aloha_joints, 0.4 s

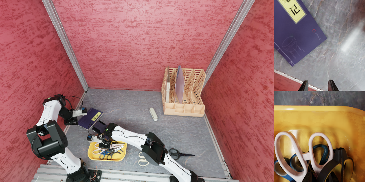R joints 68 142 126 -55 -12 -22, 174 228 44, -6 38 -92, 100 5 -4, 23. L joints 30 99 84 -75 10 89, 285 435 129, 7 -15 -99, -86 -51 1, 29. Camera -86 -17 862, 69 5 -72, 7 -100 0
[0.517, 1.729, 1.468, -1.317, 0.171, 1.559, 0.31, 1.194, 2.477, 2.200, -0.952, -0.201, -0.381, 0.25]

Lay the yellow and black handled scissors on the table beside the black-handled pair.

[0.517, 1.729, 1.468, -1.317, 0.171, 1.559, 0.32, 1.194, 2.477, 2.199, -0.948, -0.199, -0.380, 0.00]
